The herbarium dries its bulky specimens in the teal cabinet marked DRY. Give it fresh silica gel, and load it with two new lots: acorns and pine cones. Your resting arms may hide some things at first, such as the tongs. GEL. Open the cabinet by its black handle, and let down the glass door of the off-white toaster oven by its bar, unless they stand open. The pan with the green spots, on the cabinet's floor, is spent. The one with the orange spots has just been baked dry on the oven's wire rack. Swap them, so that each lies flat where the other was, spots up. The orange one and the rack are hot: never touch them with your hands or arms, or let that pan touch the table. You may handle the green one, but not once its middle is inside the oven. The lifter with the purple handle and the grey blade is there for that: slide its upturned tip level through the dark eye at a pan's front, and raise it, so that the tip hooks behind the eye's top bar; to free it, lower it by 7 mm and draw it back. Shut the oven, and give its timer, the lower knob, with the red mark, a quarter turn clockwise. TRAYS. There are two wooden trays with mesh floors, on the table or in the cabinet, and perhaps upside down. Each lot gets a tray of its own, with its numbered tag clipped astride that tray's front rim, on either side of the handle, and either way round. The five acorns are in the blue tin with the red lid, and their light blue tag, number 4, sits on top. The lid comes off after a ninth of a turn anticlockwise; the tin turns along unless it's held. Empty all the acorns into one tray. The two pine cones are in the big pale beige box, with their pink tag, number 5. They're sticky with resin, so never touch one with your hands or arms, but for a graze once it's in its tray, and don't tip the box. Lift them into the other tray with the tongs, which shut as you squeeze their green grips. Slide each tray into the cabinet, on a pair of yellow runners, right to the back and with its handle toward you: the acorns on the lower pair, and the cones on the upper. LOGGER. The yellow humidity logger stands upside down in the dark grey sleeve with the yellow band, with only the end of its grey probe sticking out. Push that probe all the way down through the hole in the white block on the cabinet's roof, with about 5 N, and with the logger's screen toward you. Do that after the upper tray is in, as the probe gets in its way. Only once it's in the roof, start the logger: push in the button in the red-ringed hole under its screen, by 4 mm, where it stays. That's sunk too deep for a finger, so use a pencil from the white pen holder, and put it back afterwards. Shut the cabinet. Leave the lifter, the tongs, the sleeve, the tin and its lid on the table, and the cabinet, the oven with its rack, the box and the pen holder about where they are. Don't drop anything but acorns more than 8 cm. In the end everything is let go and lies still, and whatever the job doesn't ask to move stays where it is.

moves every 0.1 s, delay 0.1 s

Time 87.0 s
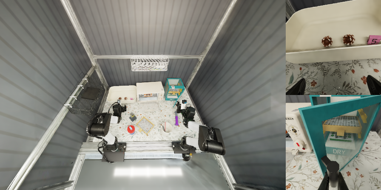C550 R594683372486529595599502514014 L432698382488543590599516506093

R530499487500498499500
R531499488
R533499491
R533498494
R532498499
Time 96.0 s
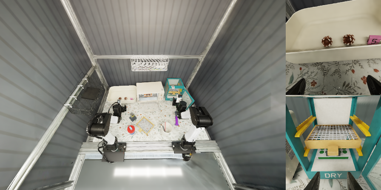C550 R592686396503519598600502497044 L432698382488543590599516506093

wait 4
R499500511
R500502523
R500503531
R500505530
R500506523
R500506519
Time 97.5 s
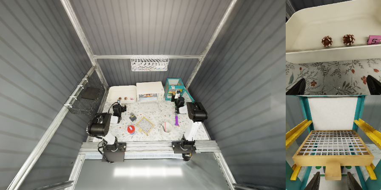C550 R593687411503518598600502497044 L432698382488543590599516506093

R500505509
R500505511
R500505508
R500504505
R500504502
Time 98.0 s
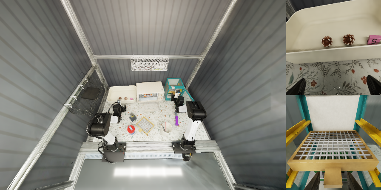C550 R593688413503518598600502497044 L432698382488543590599516506093

R500503502
R500503502
R499503502
R500503502
R500502501
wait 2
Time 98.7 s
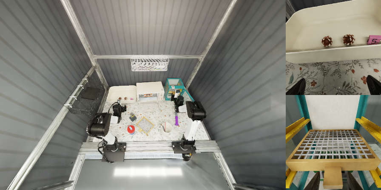C550 R593689414503519598600502497044 L432698382488543590599516506093

hold
hold
R500499500501500500495
R500499500501500500495
R500499500501500500494
R500499500501500500494
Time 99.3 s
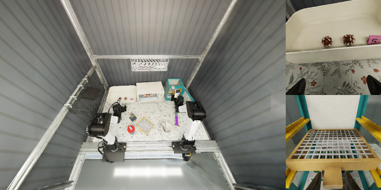C550 R593689414503519598600502497039 L432698382488543590599516506093

R500499500501500500494
R500499500501500500494
R500498500501500500494
R500498500501500500494
R500499500501500500494
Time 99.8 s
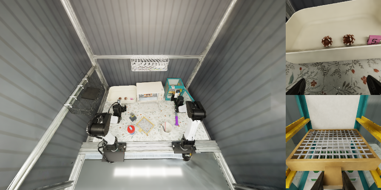C550 R593689414503519598600502497029 L432698382488543590599516506093

R500500500500500500494
R500500500500500500494
R500500500500500500495
R500500500500500500495
R500500500500500500507
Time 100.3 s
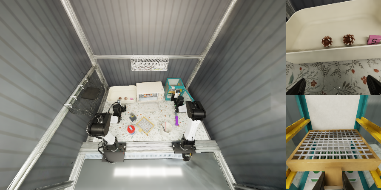C550 R593689414503518598600502497026 L432698382488543590599516506093

hold
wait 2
R500500492
R500500484
R500501485
R500501482
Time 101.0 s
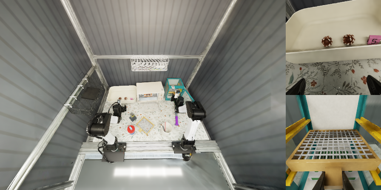C550 R593689412503517599600502497026 L432698382488543590599516506093

R500500482
R500501480
R500501486
R500500488
R500500488
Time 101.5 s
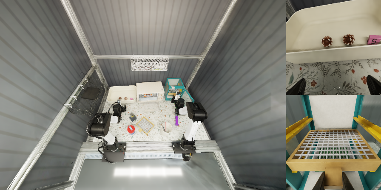C550 R593689407503517599600502497026 L432698382488543590599516506093

R500501486
R500501485
R500500485
R500500488
R500500492
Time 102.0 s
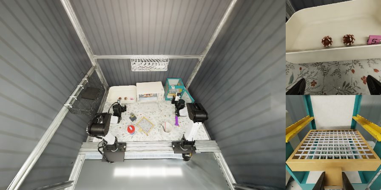C550 R592689404503517599600502497026 L432698382488543590599516506093

R500500494
R500500495
R500500495
R500500495
R500500495
R500500497
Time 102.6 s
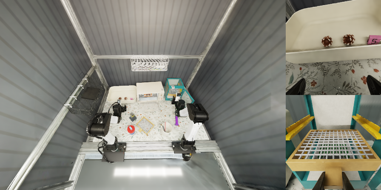C550 R592689403503517598600502497026 L432698382488543590599516506093

hold
hold
hold
hold
R500501500500500500514
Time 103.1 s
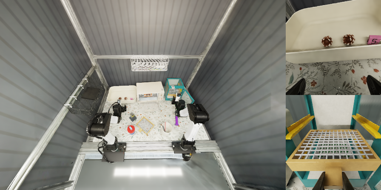C550 R592689402503518598600502497026 L432698382488543590599516506093

R500500500500500500514
R500500500500500500509
hold
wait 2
R500499501496500500500
R501499501491500500500
